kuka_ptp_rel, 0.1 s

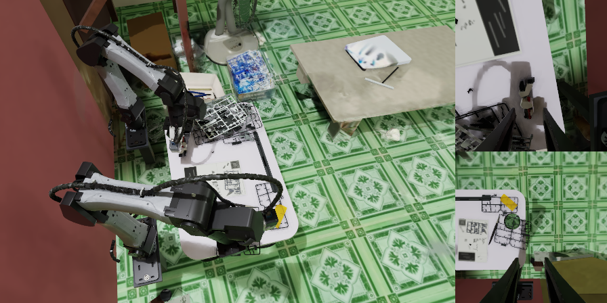R joints -24 78 82 -73 -9 -23, 280 -344 494, 40 0 -92, 0 -100 1, 39. L joints -33 80 47 -54 10 72, 170 104 317, -5 -17 -98, -97 26 1, 42. Camera 199 -537 1223, 12 52 -85, 98 -22 0

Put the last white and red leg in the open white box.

R: GRIP(39.5)
L: PTP_REL {A1 -0.09, A2 0.35, A3 -0.63, A4 1.17, A5 -0.07, A6 0.06}
L: GRIP(41.1)
